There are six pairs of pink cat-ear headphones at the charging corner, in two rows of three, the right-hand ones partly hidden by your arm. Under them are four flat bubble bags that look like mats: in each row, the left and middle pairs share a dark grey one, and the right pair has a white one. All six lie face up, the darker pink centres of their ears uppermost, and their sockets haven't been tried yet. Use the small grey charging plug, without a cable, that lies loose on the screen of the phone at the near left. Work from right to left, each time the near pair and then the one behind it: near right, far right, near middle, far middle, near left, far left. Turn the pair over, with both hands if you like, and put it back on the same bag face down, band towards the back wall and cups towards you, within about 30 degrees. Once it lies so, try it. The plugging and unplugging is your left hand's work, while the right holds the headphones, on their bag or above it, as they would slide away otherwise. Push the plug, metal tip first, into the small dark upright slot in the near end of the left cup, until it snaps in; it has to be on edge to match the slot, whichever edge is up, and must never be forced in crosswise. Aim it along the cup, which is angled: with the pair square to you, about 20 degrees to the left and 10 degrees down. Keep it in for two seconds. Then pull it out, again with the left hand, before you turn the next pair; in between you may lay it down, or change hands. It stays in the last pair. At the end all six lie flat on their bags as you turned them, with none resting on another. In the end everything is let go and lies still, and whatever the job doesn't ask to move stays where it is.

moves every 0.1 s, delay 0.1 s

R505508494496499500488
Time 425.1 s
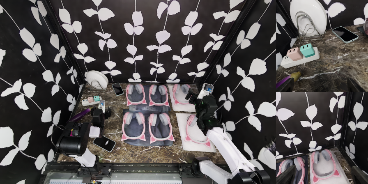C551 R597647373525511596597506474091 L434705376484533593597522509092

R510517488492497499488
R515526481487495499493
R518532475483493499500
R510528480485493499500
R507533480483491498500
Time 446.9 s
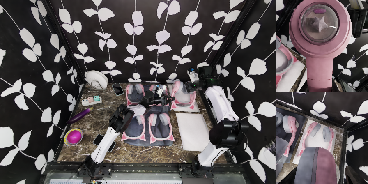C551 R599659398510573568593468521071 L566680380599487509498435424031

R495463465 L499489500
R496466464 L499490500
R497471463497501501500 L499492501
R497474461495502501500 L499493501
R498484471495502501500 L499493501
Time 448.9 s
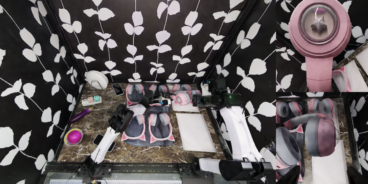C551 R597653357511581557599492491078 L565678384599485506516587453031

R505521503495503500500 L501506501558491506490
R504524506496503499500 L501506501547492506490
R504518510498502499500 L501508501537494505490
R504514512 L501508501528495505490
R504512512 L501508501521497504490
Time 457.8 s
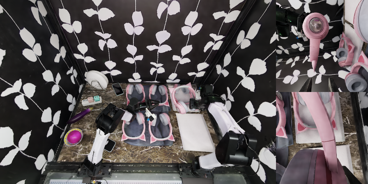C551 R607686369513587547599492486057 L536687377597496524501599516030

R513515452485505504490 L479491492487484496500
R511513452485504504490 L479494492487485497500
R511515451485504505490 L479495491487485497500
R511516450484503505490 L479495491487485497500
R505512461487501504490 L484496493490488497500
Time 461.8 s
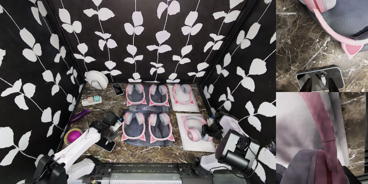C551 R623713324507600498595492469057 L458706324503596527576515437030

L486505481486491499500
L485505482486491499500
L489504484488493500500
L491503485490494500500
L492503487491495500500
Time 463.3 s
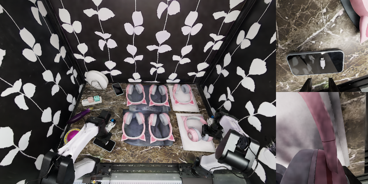C551 R623713324507600498595492469057 L449708316501600504587501451030

L500500496
L500500498
hold
hold
hold
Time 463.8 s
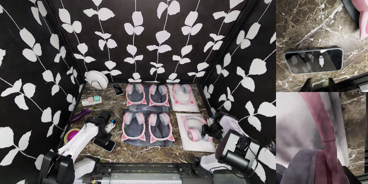C551 R623713324507600497595492469057 L449708315501600502587500451030

hold
R500504500 L500509500500498500500
R500509500 L500519499500497500500
R500512500 L500526498500496500500
R501512502 L499529497500495500500
R501509503 L500523500501495500500
R502507504 L500519502502495499500
R502506503 L500517502502496499500
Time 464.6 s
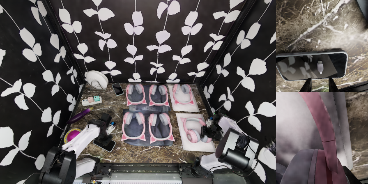C551 R623716323507600497595493469057 L449715314500600500589500454030

R502506503 L500517500501496500500
R501504502 L500514499501497500500
R501503502 L500510499
R501502502 L499507499
R501502502501500500514 L499505498
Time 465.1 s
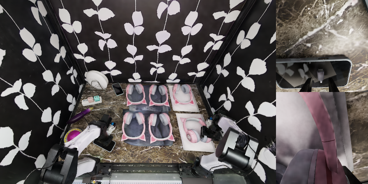C551 R623717323507600497595492469057 L449719315501600502590500456030

R500502502500500500514 L499505497
R500502501500500500512 L499505496
L499505496
L499503498
hold
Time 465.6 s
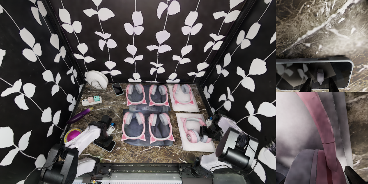C551 R623718324507600498595492469070 L449720314501600502590500457030

L500503501
L500506500
L500506500
L499506500
L499507501
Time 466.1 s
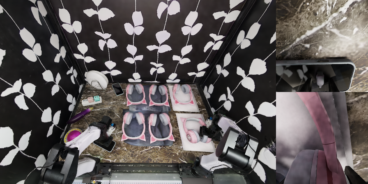C551 R623718324507600498595492469070 L449722314501600502591500458030

L499505500
L500505499
L500505499
L500505499
L499504500
L499504500
L499505500
L499505499
L500504499
L500504499
L499505500499500501484
L499505500499500501484
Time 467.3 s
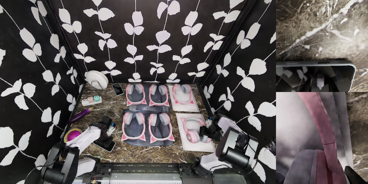C551 R623718324507600498595492469070 L449722315500600503591501458023

L500504499498500500491
L500504497
L500504497
L501504497
L501504497498501500495
L500504497498500500495
L500504497
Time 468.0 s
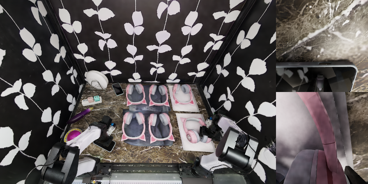C551 R623718324507600498595492469070 L449722315500600503591501458012

L500504497
L500504497
L500504497
L500504497498500500488
L500504497498501500488
L500504497498500500490
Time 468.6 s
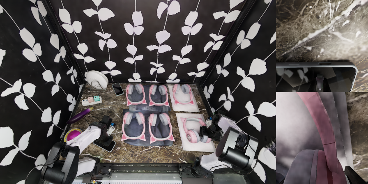C551 R623718324507600498595492469070 L449722315500600503591501458010

L500504497498501500490
L501504497499501500490
L501501497
L501498497
L501495498
L501492498
L502489500
L502487501
L502487501500488499490
L502488503501475499490
L502490503501455499490
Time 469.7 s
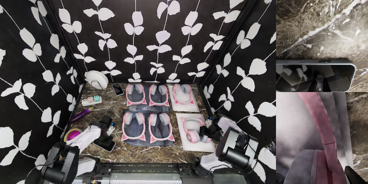C551 R623718324507600498595492469070 L449721314500600501594500466010

L502490504501440500490
L502490505502429500490
L501491505502424500490
L501491504502421500490
L501491504502420500490
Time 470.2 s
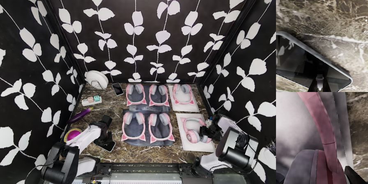C551 R623718324507600498595492469070 L451721316499600501594500534010

L501491504502429500490
L500491504502439501490
L500491504502459501490
L500492504502476500490
L500492504502488500490
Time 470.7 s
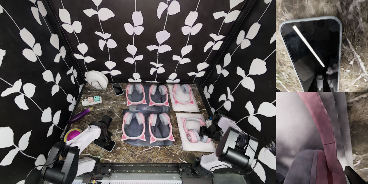C551 R623718324507600498595492469070 L451721317498600500546501589010

L500492504502494501490
L500492504502497501490
L500492504
L499492503
L499495501
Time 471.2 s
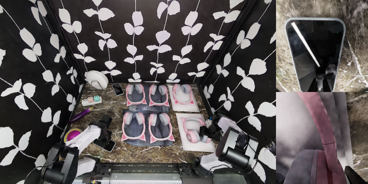C551 R623718324507600498595492469070 L451719319499600502538498592010

L498498499
L498500498
L498500499
hold
hold
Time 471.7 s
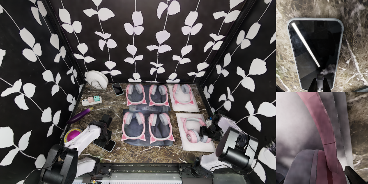C551 R623718324507600498595492469070 L451719318498600501539499592010

hold
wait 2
L500504501
L500508501
L500511501
L500513500
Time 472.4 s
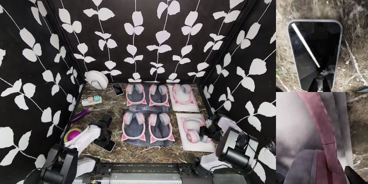C551 R623718324507600498595492469070 L451719319498600502539499592010

L499512498
L499509497
L499507497499500500518
L498507496499500500518
L498507496498500500515
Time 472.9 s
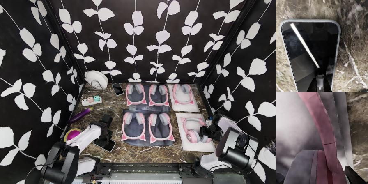C551 R623718324507600498595492469070 L451720320498600503539498592019

L498507495
L499505496
L500503498
L500491500
L500481499
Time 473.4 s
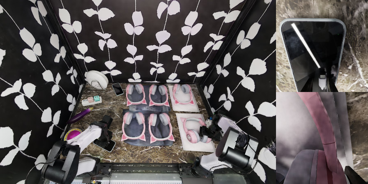C551 R623718324507600498595492469070 L451722319498600501539500592027

L500474499
L501469501
L500477500500512499500
L500486497499525500500
L500492496498544500500
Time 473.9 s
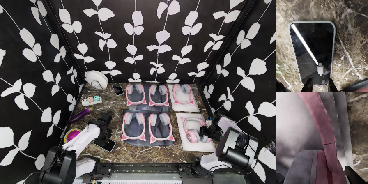C551 R623718324507600498595492469070 L451715319498600503544499590027

L500493498499559500500
L501493500500570499500
L501493502501576499500
L502493503501578499500
L502493503501580499500
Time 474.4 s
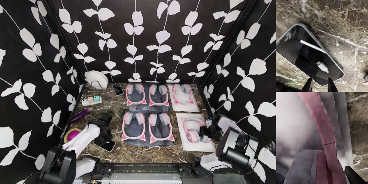C551 R623718324507600498595492469070 L451715316499600501592501539027

L502493504501580499500
L501493504501581498500
L501493505502581498500
L502493505502581498500
L502493505502581498500
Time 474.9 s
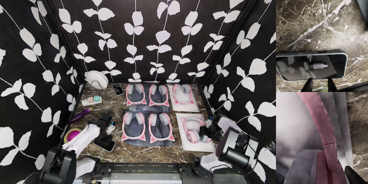C551 R623718324507600498595492469070 L448715314501600500579499439027

L502493505502581498500
L503493505502581498500
L503493505502581498500
L503493505501571498500
L504493505501561497500
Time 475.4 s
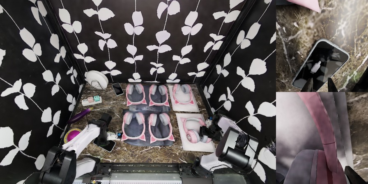C551 R623718324507600498595492469070 L446715315500600498506498400027

L504493504502541497500
L504493505502525497500
L504493504502512497500
L504493504502506497500
L504493504502503497500
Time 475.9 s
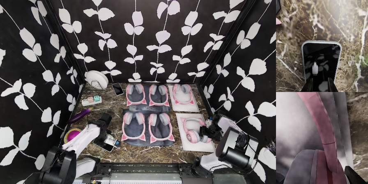C551 R623718324507600498595492469070 L445715316499600497464497407027

L504493504502501497500
L504494504
L504496502
L503499499
L503500498
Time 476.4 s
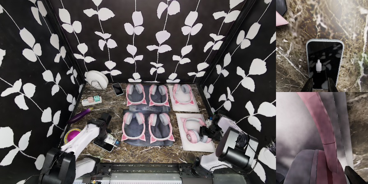C551 R623718324507600498595492469070 L445713317501600500462500408027

L502500499
hold
hold
hold
hold
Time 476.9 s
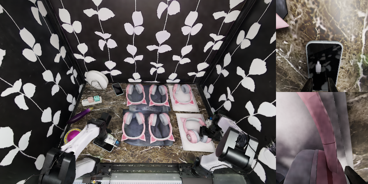C551 R623718324507600498595492469070 L446713317502600499462500408027

L500507502500501501500
L501513503
L501515503500502501500
L500518503
L499518501500503501500
L500517501500503501500
L500514500500503501500
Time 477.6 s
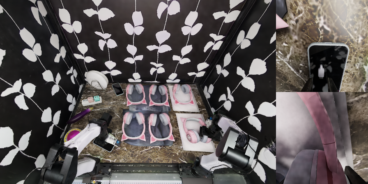C551 R623718324507600498595492469070 L446717318502600499461500408027

L499511500
L498509499
L498508497
L498508496
L498510495
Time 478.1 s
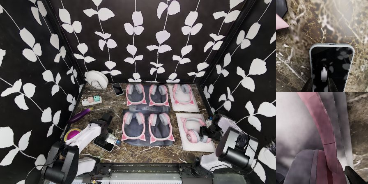C551 R623718324507600498595492469070 L447718319502600501460501408027

L498513495
L498513496
L499512499
L499509499
L499507499
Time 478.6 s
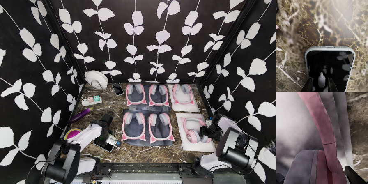C551 R623718324507600498595492469070 L447721318502600499460500408027

L499505499
L498504498
L498504498
L498504497
L498503498
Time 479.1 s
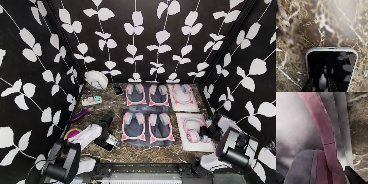C551 R623718324507600498595492469070 L447722319502600499460500408027

L498503498
L498502498
L498502498
R500500500500500500460 L498502498499500501486
R500500500500500500460 L498502498499500501486
R500500500500500500460 L499502499500500501492
R500500501500500500460 L500502500
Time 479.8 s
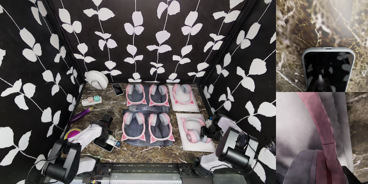C551 R623718324507600498595492469057 L446722318502600498459499409014

R500500501500500500460 L499502500
R500500500500500500460 L499502500
L499502500500500500495
L499502500500500500495
L499502500
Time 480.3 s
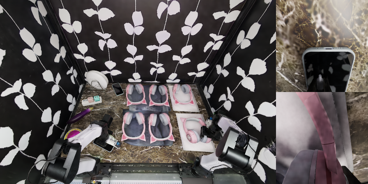C551 R623718324507600497595492469057 L446722318502600498459499409012

L500502500
L500502499
L500502499
L500502499500500500489
L500502500500500500489
L500502500500500500490
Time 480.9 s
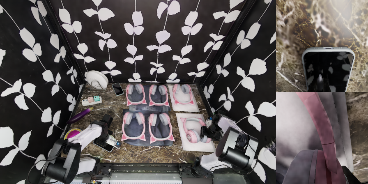C551 R623718324507600497595492469057 L446722318502600498459499409010

L500502500500500500490
L499502500500500500490
R500488500 L500488500
R500476500 L500474500
R496461501 L516464499503502495490
R492448501501501500490 L531456499507503491490
R479457499500503500490 L543465494508505487490
R467472496497504502490 L547475491507503484490
